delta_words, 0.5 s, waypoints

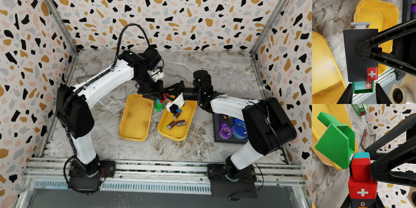R 29 686 455, -90 34 28, -26 -92 29, 27. L -3 662 411, 41 91 -8, 87 -41 -28, 33. Camera 842, -2 87 50, 100 2 0

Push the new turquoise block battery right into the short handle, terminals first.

R left 1 tipaway 0 close 13 L left 2 up 24 away 4 tipaway 35 ccw 17 tipright 9 close 22
